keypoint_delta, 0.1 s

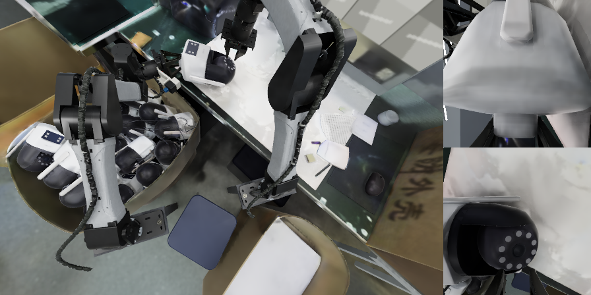R 85 416 444, -9 99 9, 98 10 -17, 26. L -98 493 474, 90 0 44, 2 100 -3, 40. Camera 558, 12 96 27, 99 -12 0

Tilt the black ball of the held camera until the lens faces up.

R538509510439475490443500490 L504515494500492496501523500
